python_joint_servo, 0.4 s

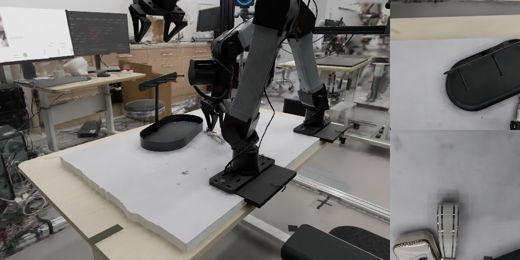R joints 64 115 86 -59 8 -100, 187 105 48, 14 -3 -99, 27 96 1, 43. L joints 12 76 99 -83 6 12, 274 271 318, 52 0 -86, -2 -100 -1, 92. Camera -306 743 327, 64 -69 -34, -74 -68 0
right.servo_j([1.122, 2.005, 1.499, -1.028, 0.138, -1.750])
right.gripper.move(0.043)
left.servo_j([0.216, 1.320, 1.733, -1.451, 0.109, 0.207])
left.gripper.move(0.092)

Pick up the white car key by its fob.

right.servo_j([1.133, 2.023, 1.417, -0.954, 0.131, -1.711])
